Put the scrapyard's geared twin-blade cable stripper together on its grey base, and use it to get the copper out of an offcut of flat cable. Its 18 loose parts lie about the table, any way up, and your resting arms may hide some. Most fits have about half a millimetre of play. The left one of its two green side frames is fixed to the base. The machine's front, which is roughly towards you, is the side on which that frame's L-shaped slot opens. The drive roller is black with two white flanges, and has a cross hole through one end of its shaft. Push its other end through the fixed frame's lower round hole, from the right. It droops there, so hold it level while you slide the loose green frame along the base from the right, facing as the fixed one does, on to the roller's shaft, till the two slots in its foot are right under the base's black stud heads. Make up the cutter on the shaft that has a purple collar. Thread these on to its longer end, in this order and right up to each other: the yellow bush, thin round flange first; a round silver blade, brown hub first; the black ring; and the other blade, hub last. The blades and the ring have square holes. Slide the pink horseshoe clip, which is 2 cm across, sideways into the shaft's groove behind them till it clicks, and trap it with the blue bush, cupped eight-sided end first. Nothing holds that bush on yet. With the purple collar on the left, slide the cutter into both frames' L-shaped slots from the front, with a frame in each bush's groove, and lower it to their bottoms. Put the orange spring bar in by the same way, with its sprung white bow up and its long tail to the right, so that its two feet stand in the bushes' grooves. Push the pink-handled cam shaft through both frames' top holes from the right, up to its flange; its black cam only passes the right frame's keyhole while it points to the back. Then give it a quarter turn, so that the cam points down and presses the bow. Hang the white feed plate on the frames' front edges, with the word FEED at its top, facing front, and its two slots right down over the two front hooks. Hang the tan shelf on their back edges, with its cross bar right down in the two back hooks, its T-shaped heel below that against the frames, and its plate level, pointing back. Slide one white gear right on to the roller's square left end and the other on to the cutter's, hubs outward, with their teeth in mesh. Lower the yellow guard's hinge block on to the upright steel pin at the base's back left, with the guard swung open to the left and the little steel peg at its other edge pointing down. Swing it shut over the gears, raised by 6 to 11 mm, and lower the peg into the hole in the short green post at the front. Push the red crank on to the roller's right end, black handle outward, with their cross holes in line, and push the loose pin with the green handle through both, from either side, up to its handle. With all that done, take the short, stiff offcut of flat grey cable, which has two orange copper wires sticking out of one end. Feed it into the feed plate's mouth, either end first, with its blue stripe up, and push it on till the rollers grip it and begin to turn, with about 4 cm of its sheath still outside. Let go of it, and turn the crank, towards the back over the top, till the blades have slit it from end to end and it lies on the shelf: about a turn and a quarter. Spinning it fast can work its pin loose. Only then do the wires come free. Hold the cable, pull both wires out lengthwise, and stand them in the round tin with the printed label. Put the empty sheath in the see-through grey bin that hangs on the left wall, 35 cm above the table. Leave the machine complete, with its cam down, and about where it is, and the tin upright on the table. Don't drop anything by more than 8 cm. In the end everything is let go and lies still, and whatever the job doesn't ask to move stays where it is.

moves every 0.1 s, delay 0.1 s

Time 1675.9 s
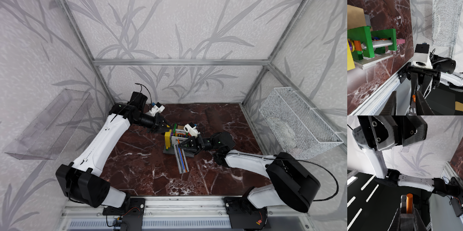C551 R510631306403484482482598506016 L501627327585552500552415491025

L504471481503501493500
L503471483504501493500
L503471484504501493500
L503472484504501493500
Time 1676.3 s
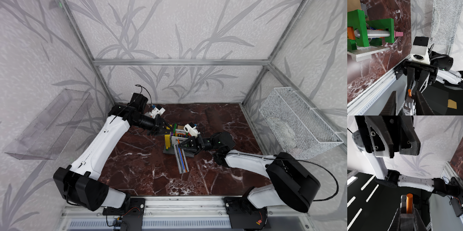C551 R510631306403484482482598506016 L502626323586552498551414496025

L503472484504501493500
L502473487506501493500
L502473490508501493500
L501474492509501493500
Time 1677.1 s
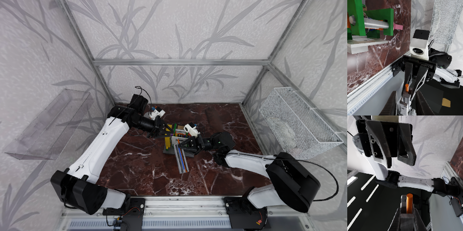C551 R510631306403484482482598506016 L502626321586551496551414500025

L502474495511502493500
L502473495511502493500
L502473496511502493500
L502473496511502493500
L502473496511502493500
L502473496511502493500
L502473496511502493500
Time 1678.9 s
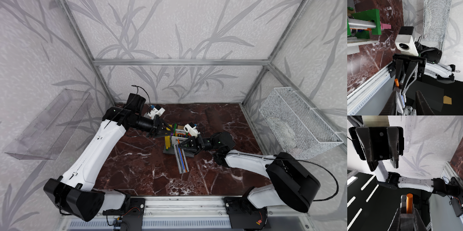C551 R510631306403484482482598506016 L503620319589546498546411493025

L500496502
L500496502
L500497502
L500497502
L500498502
L500497501
L500498501
L500498501
L500498501
L500498501
L500498501
L500498501
L500498501
hold
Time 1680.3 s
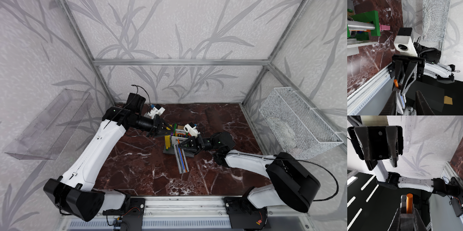C551 R510631306403484482482598506016 L503620319589546499545411492025

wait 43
L501506497498501500500
L502512493496502499500
L503518490494503498500
L504523488492503498500
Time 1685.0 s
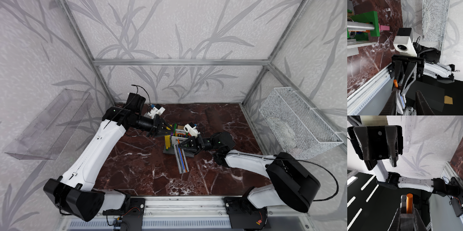C551 R510631306403484482482598507016 L503622319589545497545411494025

L503515490494503498500
L504510491496503497500
L505508491497502497500
L505510491497502497500
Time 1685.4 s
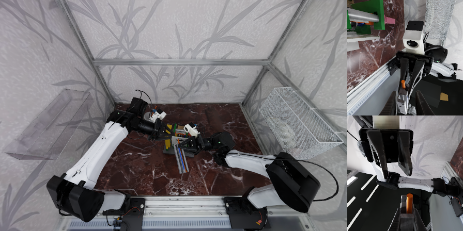C551 R510631306403484482482598507016 L504627317589544493544410497025

L506508492497502498500
L507505495498501498500
L506504495
L507505495497500499500
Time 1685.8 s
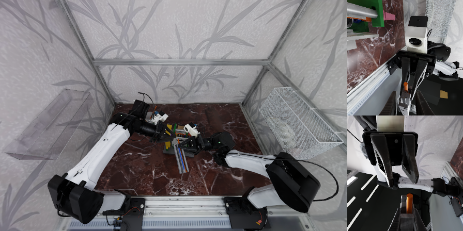C551 R510631306403484482482598507016 L506628316590543491543410496025

L507505496497499499500
L506505496497499499500
L503504497
L501503498
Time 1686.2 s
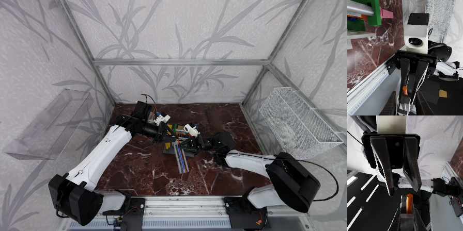C551 R510631306403484482482598507016 L508629316590542491542409496025

L500503497
L500504497
L500504496
L499504496
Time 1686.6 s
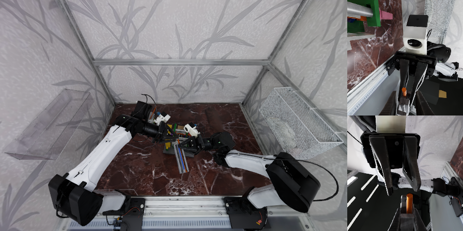C551 R510631306403484482482598507016 L508628316590542491542409496025

L499504496
L499504496
L499504496
L499504496
L499504496
L500502498
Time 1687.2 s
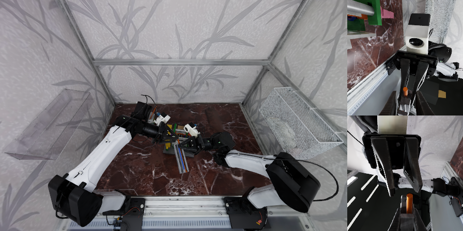C551 R510631306403484482482598507016 L508629315590542491542409498025

hold
hold
hold
L502501500500500500494
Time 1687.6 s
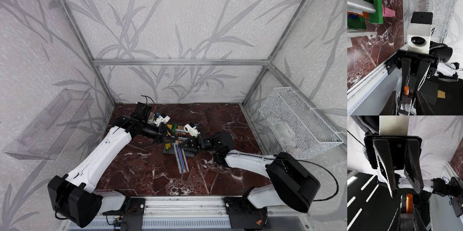C551 R510631306403484482482598507016 L508629315590542491542409498025

L504502499501500500494
L506503499
L506503500
L506503502501498500500
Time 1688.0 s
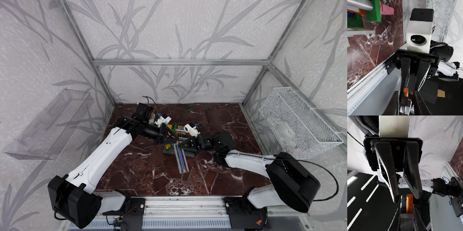C551 R510631306403484482482598507016 L510630314591541489541409498021

L505503503
L505504503502498500500
L506503504502498500500
L504503504502498500500
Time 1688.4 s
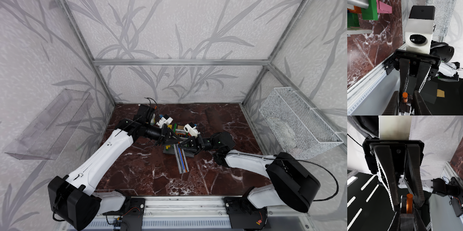C551 R510631306403484482482598507016 L512631313591540490540408498021

L502502504
L500501504502498501500
L499501504
L499502503
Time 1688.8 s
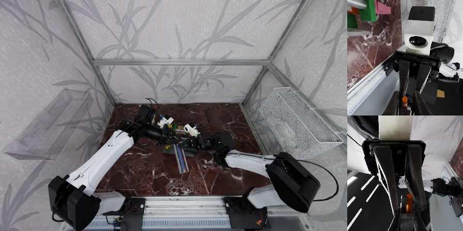C551 R510631306403484482482598507016 L512631314591540491540408498021

L499501503
L499501503
L499501503
L499501503
L499501503
L499501502
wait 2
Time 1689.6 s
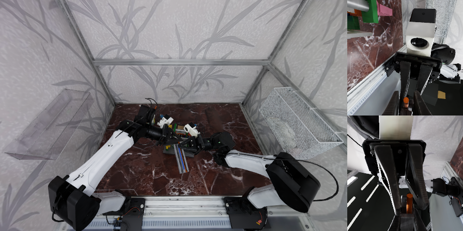C551 R510631306403484482482598507016 L512631314591541492541409498021

L500500501501500500480
L500500501500500500480
L500500501500500500494
hold
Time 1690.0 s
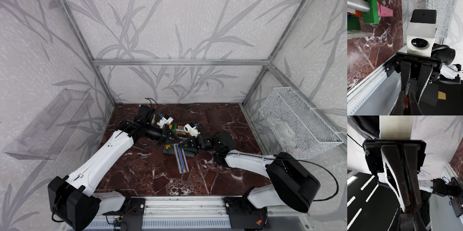C551 R510631306403484482482598507016 L512631314591541492541409498005

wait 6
L500499503
L499499506
L499499508
L499498510
L497497516
